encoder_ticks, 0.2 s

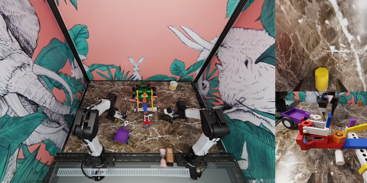R joints 6 101 44 -17 -74 -76, 272 -115 87, -2 97 -26, 100 2 3, 14. L joints -9 100 62 -50 3 97, 295 247 27, 1 -6 -100, -96 29 -2, 42. Camera -118 71 880, 63 -2 -77, 0 -100 2
2113,3199,2553,1849,1207,1187,14,1943,3184,2749,1475,2079,3156,42

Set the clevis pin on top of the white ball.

2113,3199,2553,1849,1207,1187,14,1937,3205,2746,1486,2082,3156,42
